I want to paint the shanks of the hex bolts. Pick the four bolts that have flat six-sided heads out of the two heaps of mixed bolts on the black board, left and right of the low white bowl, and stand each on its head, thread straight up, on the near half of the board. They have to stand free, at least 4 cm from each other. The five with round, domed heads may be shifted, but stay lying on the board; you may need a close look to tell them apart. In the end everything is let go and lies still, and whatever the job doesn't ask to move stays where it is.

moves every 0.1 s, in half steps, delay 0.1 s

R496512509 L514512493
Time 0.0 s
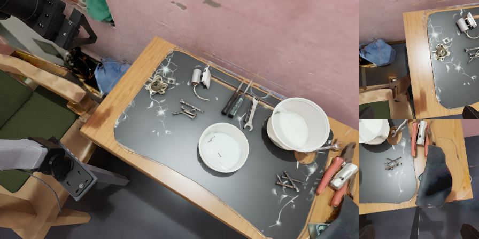C570 R586583215526590535577502437092 L449580328530587538578500438092

R494524517 L529526485
R491536528 L546540477499500502500
R490538534 L552538474
R496522528504504493500 L541520484507492497500
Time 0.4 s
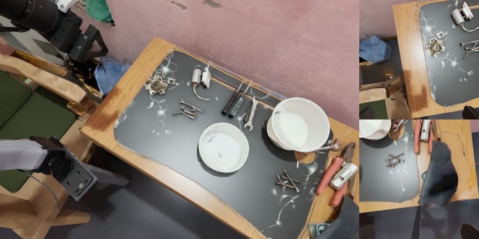C570 R584591219521592533579504439092 L456588323529590532575499434092

R498520529504506491500 L539520487508488495500
R497522534505506489500 L545524489509488494500
R493532536504506491500 L554534480508490495500
R494536539505508492500 L558536480508490495500
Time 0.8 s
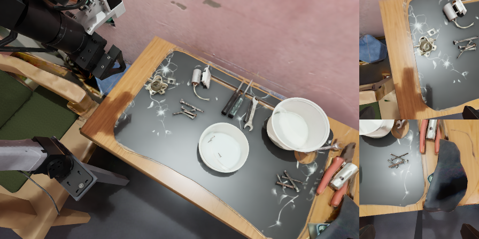C570 R581598224521592532579503439092 L464596318528591531574499433092

R497534541505508492500 L559534483508488495500
R496536543505508492500 L559536486506486494500
R503518533507508490500 L540522497506486494500
R503524533505508492500 L543528500505486496500
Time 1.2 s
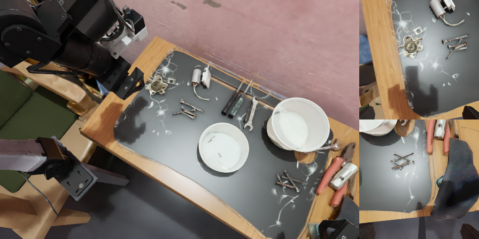C570 R578605229522592532579502439092 L473603313529591531574499433092

R502530537504508493500 L549536494504488498500
R496546543502506494500 L560548484503492499500
R500534533502506494500 L543536492503492499500
R501536534502508494500 L544532495504490498500
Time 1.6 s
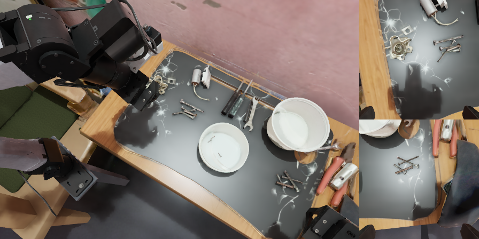C570 R577611234523592532579501439092 L481610309527591530574500433092

R504534538503508495500 L550534492507490497500
R498546544501506496500 L561546483506492499500
R500536533501506496500 L545538489503492499500
R502532530502506494500 L539532495504490498500
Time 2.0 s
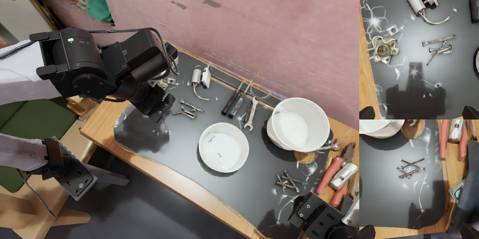C570 R575618239523592531579501439092 L489617305527592529574500433092

R504524527503506495500 L537524498505490496500
R501526527503506495500 L539528495506492499500
R501528524501506496500 L536530492504494501500
R501520517501504496500 L523522498504492501500
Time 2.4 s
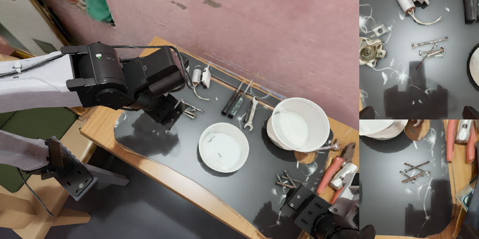C570 R574621243524592531578501438092 L494621303527592530575499434092

R504516517501504496500 L518516502504492501500
R503516514501504496500 L515514503504492501500
R501518513 L515514503504494501500
R500518512 L516512501504494501500
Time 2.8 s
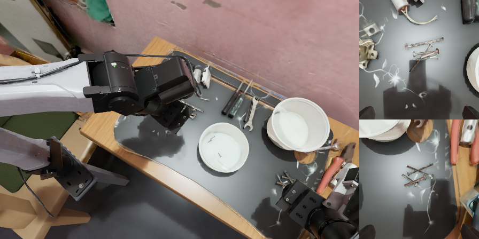C570 R574623245524592532578501438092 L497623302527592530576499435092

R501516510 L513512502504494501500
R501516510 L513512502504496501500
R502516508 L513510502504496501500
R503514507 L509508504504496501500
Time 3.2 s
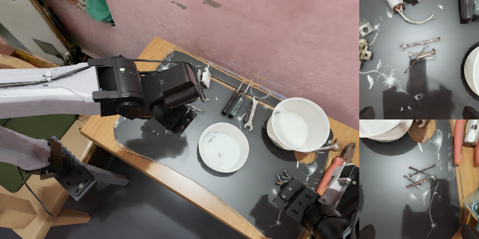C570 R574625246524592532578501438092 L499625301527592530576499435092

R504510505 L506506506504496501500
R502508504 L503502507504494501500
R502506501 L502502508504494501500
R502506501 L500502507503496502500
